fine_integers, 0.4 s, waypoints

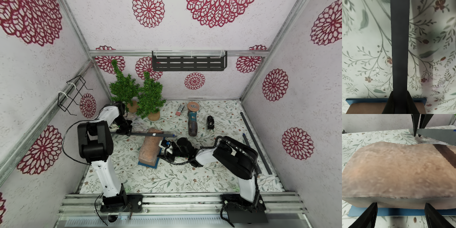R 260 119 53, 23 89 -39, 97 -24 1, 69. L 374 335 64, -4 -12 -99, 97 -24 -1, 14. Camera -56 59 795, 63 0 -77, -1 -100 0
25987,11875,5316,-17130,-13432,-11388,6913,37433,33495,6407,24202,18868,-1577,1403

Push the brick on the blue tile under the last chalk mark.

25976,13838,5044,-17084,-13394,-11290,6968,37425,33484,6397,24205,18866,-1582,0
